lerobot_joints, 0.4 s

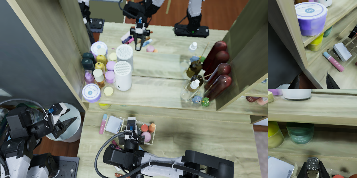R joints 80 102 45 -3 68 57, 208 -11 93, 94 4 -34, 5 -100 3, 17. L joints 17 36 21 -35 51 43, 207 237 141, 62 -62 -48, -71 -71 0, 41. Camera 16 -23 896, 40 2 -92, 8 -100 1
{"right_j1.pos": 80.3, "right_j2.pos": 102.3, "right_j3.pos": 44.8, "right_j4.pos": -3.2, "right_j5.pos": 67.8, "right_j6.pos": 56.6, "right_grip.pos": 19, "left_j1.pos": 16.7, "left_j2.pos": 36.2, "left_j3.pos": 21.1, "left_j4.pos": -34.9, "left_j5.pos": 50.6, "left_j6.pos": 42.8, "left_grip.pos": 45}

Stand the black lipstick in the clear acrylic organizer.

{"right_j1.pos": 80.3, "right_j2.pos": 108.8, "right_j3.pos": 44.6, "right_j4.pos": 0.6, "right_j5.pos": 68.3, "right_j6.pos": 60.8, "right_grip.pos": 3, "left_j1.pos": 16.7, "left_j2.pos": 36.2, "left_j3.pos": 21.1, "left_j4.pos": -34.9, "left_j5.pos": 50.6, "left_j6.pos": 42.8, "left_grip.pos": 44}
